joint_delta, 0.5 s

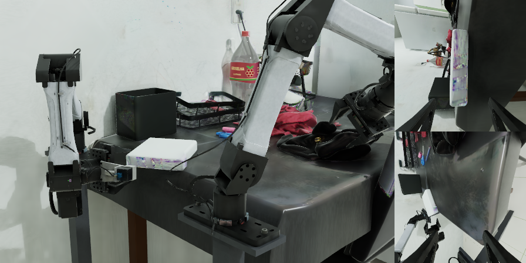R joints -28 111 88 -84 -44 -33, 324 -349 146, 14 71 -69, 2 -69 -72, 65. L joints -121 142 59 -85 -56 -86, 43 108 18, 99 5 -11, -10 -10 -99, 79. Camera -608 -892 401, 65 72 -24, 74 -67 0

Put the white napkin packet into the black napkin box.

R500500500500500500499 L479551477463485460501
